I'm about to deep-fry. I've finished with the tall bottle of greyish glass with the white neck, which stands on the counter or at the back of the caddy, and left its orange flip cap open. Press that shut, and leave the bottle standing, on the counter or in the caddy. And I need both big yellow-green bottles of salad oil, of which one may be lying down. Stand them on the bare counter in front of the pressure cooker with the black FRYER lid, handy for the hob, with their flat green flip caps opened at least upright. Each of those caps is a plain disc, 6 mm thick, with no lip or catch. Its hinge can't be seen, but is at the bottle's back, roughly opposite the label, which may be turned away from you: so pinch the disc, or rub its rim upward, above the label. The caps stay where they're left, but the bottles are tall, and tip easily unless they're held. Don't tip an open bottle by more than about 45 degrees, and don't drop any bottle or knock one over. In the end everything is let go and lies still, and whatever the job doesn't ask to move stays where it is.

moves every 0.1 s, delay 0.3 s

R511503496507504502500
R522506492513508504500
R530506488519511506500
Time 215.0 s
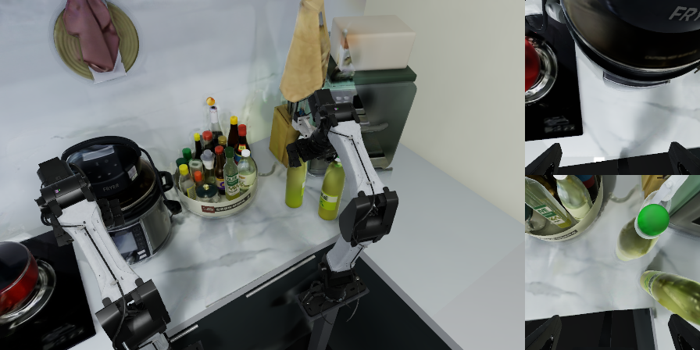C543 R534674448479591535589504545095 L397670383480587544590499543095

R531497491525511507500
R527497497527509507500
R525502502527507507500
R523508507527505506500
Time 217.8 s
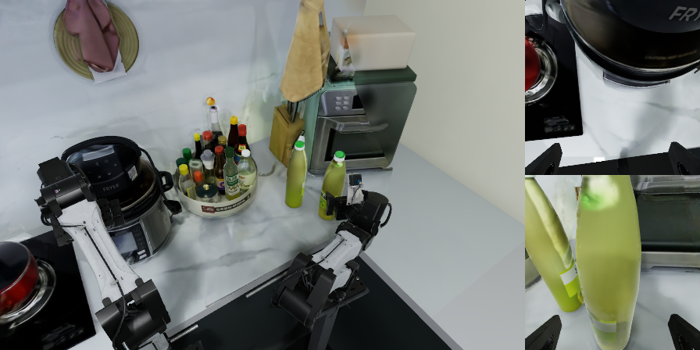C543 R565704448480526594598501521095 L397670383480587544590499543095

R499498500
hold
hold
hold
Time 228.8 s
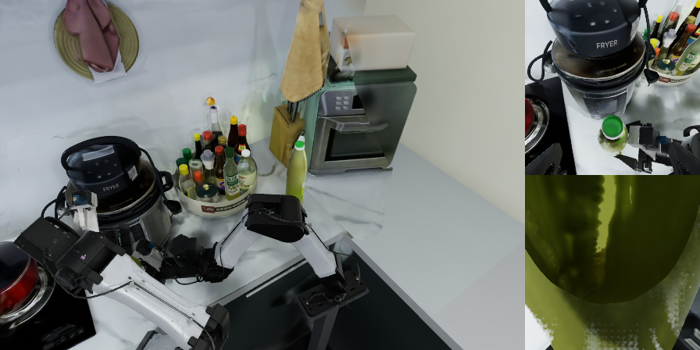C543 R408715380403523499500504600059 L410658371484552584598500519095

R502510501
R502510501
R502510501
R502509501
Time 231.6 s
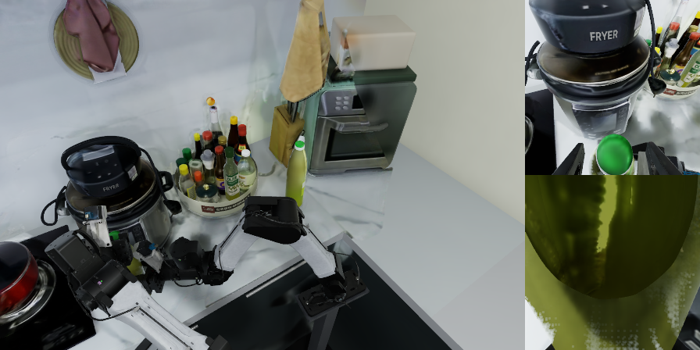C543 R407715380402519501502504600058 L408672380484539591598498518055

L497501502
L497502502
L498501502
L499501501
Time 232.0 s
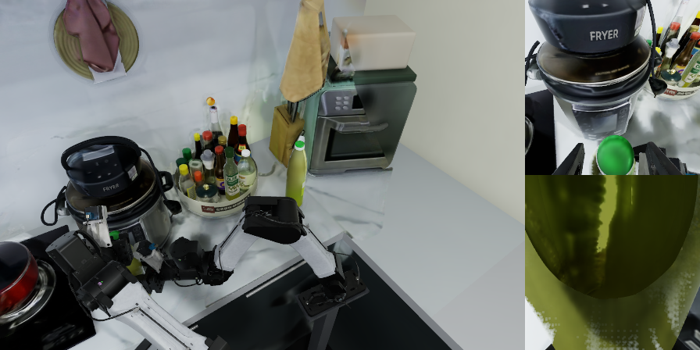C543 R407715380402519501502504600058 L408672381484539591598499518055

hold
hold
hold
hold
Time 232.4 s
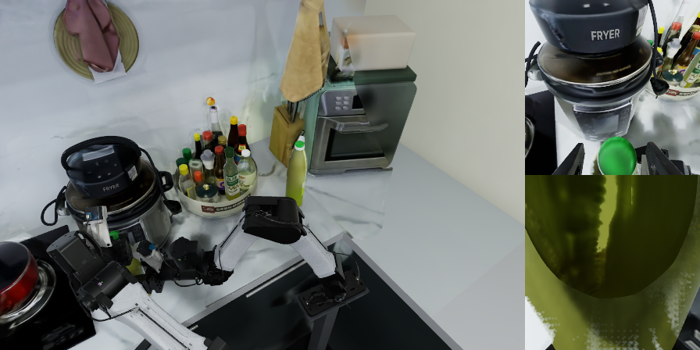C543 R407715380402519501502504600058 L408672381483538591598499518055

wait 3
L500499500
L500497501
L500497501500500500495
L500497501500500500495
L501497501500500500495
L500497501500500500495
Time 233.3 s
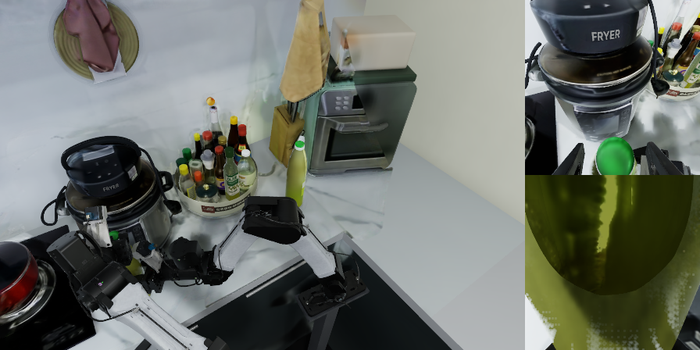C543 R407715380402520501502504600058 L408672381483538591598500519054

L500497501500500501495
L500497500500500501495
L500497500500500501495
L500497500501500500495
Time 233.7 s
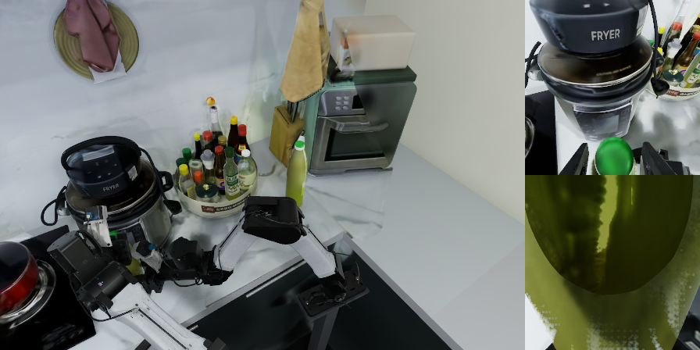C543 R407715380402520501502504600058 L408672381483538591598499519047

L500497500501500500495
L500498500500500500495
L500498500500500500495
L500499500500500500495
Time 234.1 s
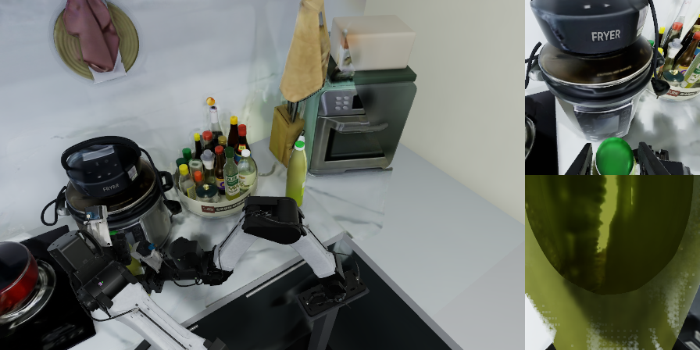C543 R407715380402520501502504600058 L408672381483538591598500519041

L501501500500500500495
L501501500500500500495
L501501500500500500495
L501501500500500500495
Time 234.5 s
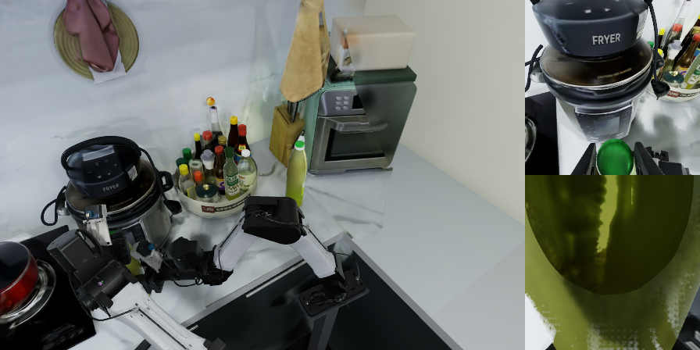C543 R407715380402520501502504600058 L408671381482538591598500519034

L501501500500501500495
L501501500500501500495
L501501500500500500508
hold
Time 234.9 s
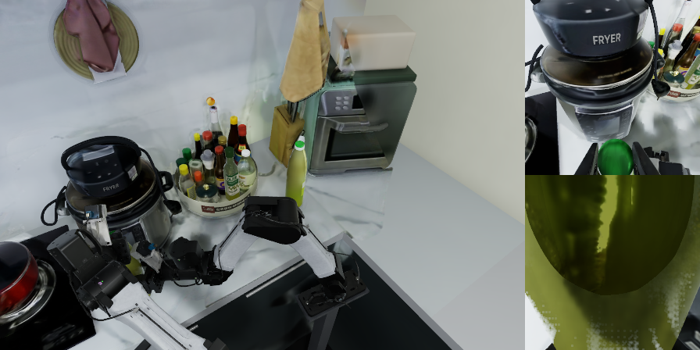C543 R407715380402520501502504600058 L408671381482538591598500519031

hold
hold
hold
hold
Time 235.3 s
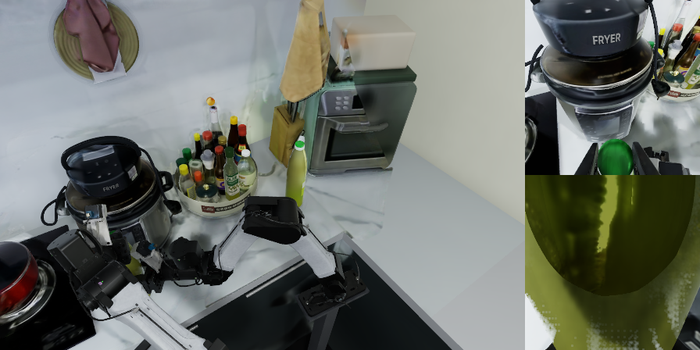C543 R407715380402520501502504600058 L408671381482538591598500519031

hold
L500502500
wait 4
L500500501
L500499501
L500497502
L499496503
L499494504
L498492505
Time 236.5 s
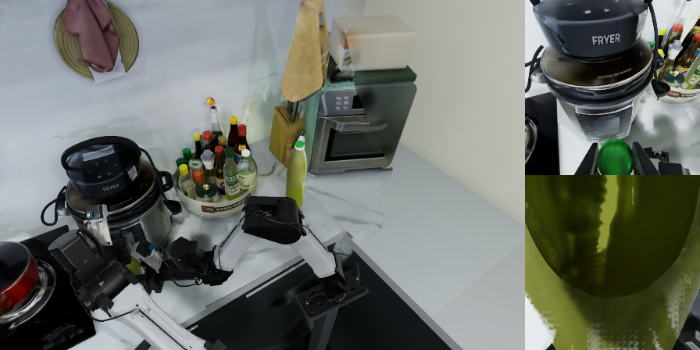C543 R407715380402520501502504600058 L408671381482538591598501519031

L498492506
L497491507
R501501498 L497490507
R501501498 L497490508
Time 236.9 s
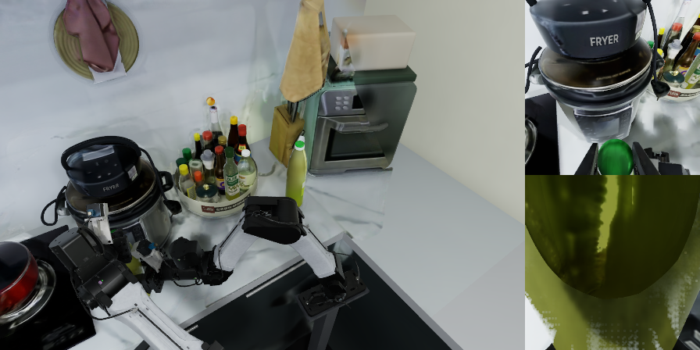C543 R407715381402519502503505600058 L408671382482538591598501518031

R501501497503498500490 L496490509
R501501497503498500490 L496490510
R501501496504498500490 L495492510
R501501496504498500490 L495492511
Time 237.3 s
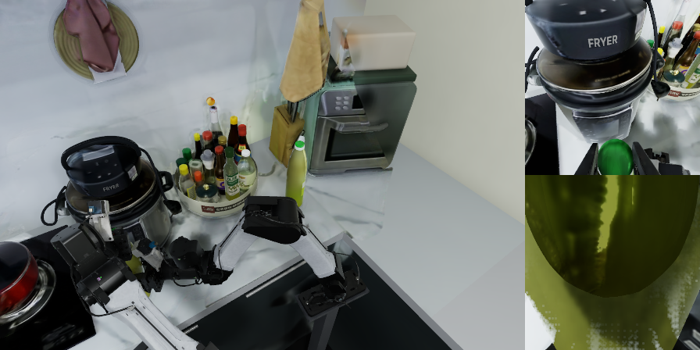C543 R407715381402519502504507600058 L408671384483540590598502518031

R501502495504498500490 L495493511
R501502495504498500490 L495494511
R501502494504498500490 L495495509
R501501493504497500490 L495495508
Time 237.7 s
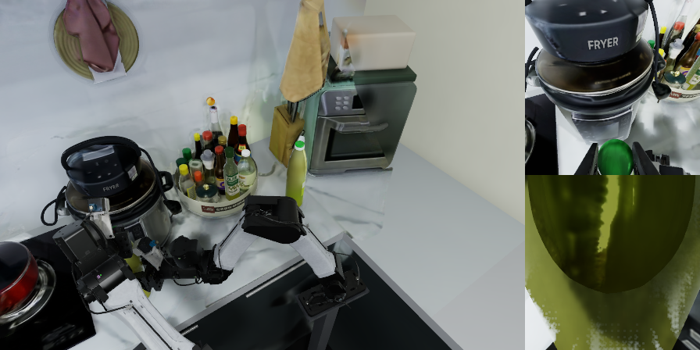C543 R407715382402519503504508600058 L408671385482540590598501519031

R501502494503497500490 L496495508
R501501494503498500490 L496495508
R501501494502498500490 L496495508
R501501494502498499490 L496495508
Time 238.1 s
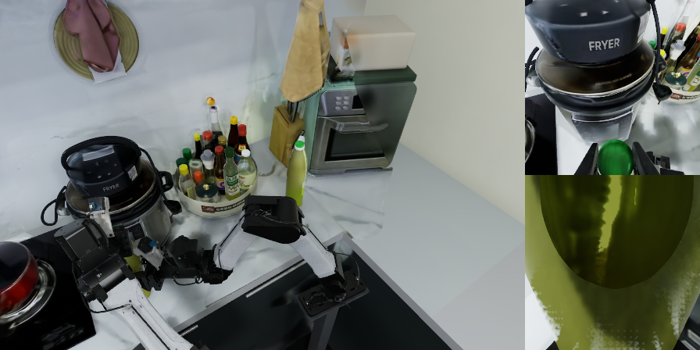C543 R407715382402519503505507600058 L408671386482540590598500520031

R500501494 L496495508
R500501493 L496495508502502501500
R500501494 L496495508502502501500
R500501494 L496495508502502501500
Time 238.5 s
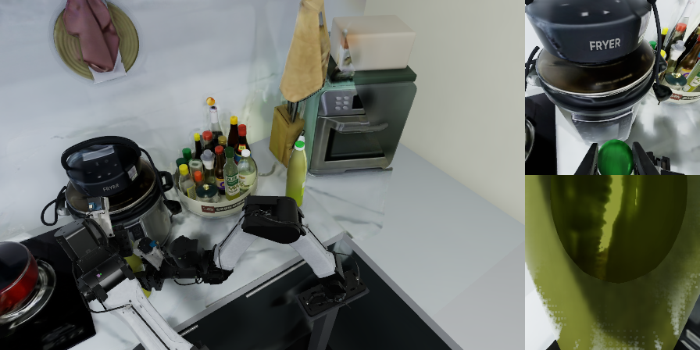C543 R407715383402519504505505600058 L407671386481540590598500520031

R500501494 L496495508502502501500
R500501493 L496495508502502501500
R500501494 L497495508502502501500
R500501493 L497496503502502501504
R500501493 L498497499502502501500
R500501494 L499498494502502501500
R500501494 L502499492502503501500
R500501496 L503500491502503502500
R500500498496499500490 L504501491501504502500
